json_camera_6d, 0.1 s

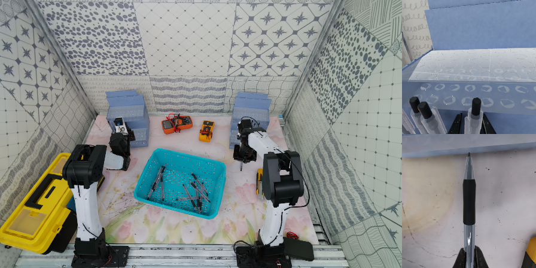R 201 126 971, 2 50 86, 98 16 -12, 8. L -400 -45 1035, -25 -73 63, 97 -14 21, 18. Camera 888, 1 -63 -78
{"right": {"position": [0.201, 0.126, 0.971], "rotation": [0.200, -0.850, 0.488, 0.980, 0.161, -0.121], "gripper": 0.008}, "left": {"position": [-0.400, -0.045, 1.035], "rotation": [0.064, -0.666, -0.744, 0.967, -0.142, 0.210], "gripper": 0.018}}

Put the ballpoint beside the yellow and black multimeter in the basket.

{"right": {"position": [0.203, 0.095, 0.925], "rotation": [0.200, -0.848, 0.490, 0.979, 0.160, -0.122], "gripper": 0.000}, "left": {"position": [-0.399, -0.036, 1.035], "rotation": [0.064, -0.677, -0.733, 0.967, -0.139, 0.213], "gripper": 0.018}}
